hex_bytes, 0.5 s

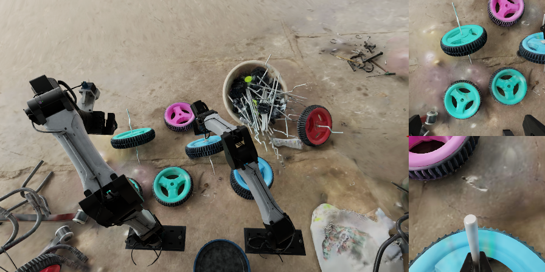R -15 957 653, -7 91 40, 97 -3 24, 7. L -338 574 409, 2 88 47, 100 0 -5, 95. Camera 1089, 0 84 54, 100 1 0

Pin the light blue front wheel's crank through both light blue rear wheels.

82E8785198C78A4765FFF800800800800800800000
